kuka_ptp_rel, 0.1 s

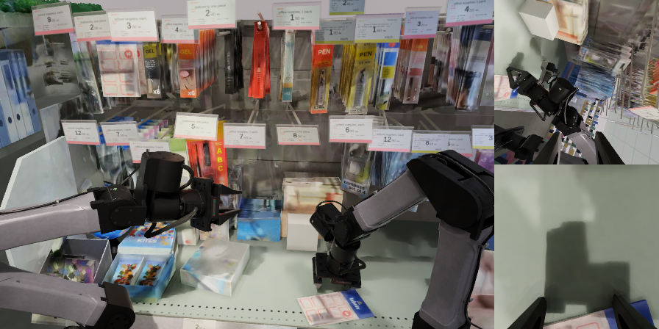R joints 36 90 41 -21 10 34, 260 -150 16, 35 6 -93, 2 -100 -5, 66. L joints -57 36 36 -13 -7 -107, 181 85 285, 64 -73 -24, 34 -1 94, 35. Camera -484 -8 642, 92 9 -38, 10 -99 0

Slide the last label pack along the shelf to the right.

R: PTP_REL {A1 0.10, A2 -0.13, A3 -0.21, A4 -0.17, A5 0.14, A6 0.17}
R: GRIP(65.7)
L: GRIP(35.6)
